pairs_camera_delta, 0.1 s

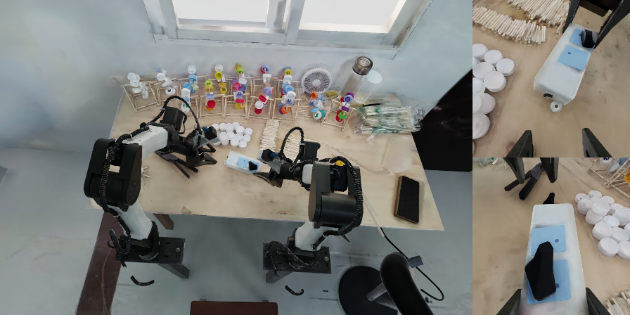R 78 35 976, -83 -8 54, 33 -87 37, 51. L -81 -5 965, 78 28 56, 13 81 -58, 45. Camera 934, 1 -47 -88

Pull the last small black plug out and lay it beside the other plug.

R: position x=+0 y=+0 z=+0 grip=-41 | L: position x=+66 y=+1 z=-46 rotation rx=-0.5 ry=+9.9 rz=-6.3 grip=+1
